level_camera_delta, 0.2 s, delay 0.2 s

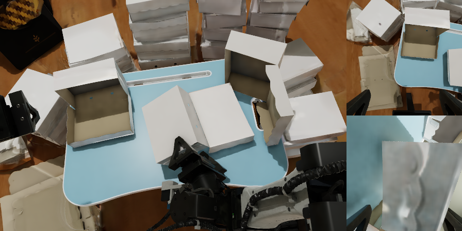R -36 634 215, -29 31 90, -54 -84 11, 94. L -343 400 197, -10 89 44, 96 -2 26, 94. Camera 697, -11 89 44, 99 13 0

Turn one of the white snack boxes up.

R492500501498497503500
